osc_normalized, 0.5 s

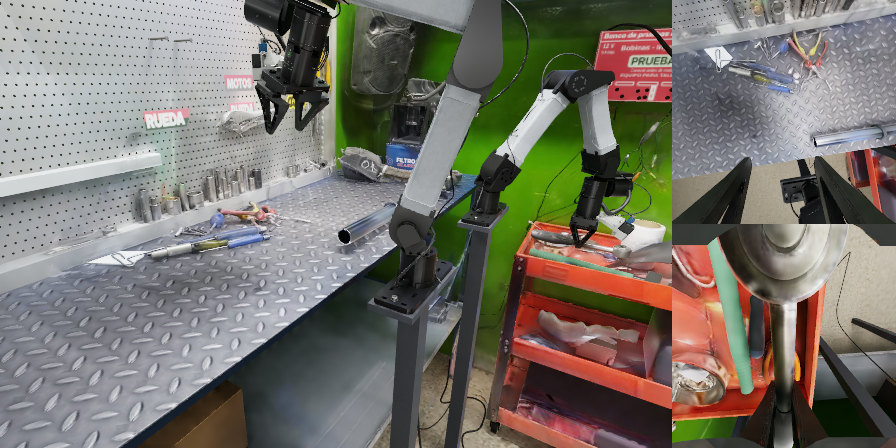R -227 -450 -110, 2 3 -100, 6 100 3, 17. L 246 282 267, 41 -7 -91, -17 -99 0, 65. Camera -231 826 352, 53 -77 -36, -83 -56 0

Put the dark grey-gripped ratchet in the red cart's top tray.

[0.020, 0.007, -0.387, 0.010, -0.013, 0.012, 1.00, 0.000, -0.001, -0.002, 0.000, 0.000, 0.000, -0.41]
